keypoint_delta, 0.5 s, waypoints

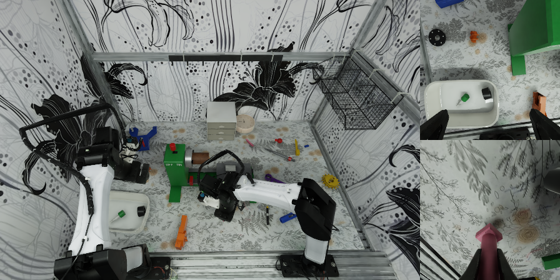R 63 819 299, 1 100 0, 39 0 92, 20. L -274 635 371, 5 94 34, 99 0 -13, 94. Camera 884, 0 77 64, 100 0 0

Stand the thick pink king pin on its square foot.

R497511498506500514496501486 L500500500500500500500500500
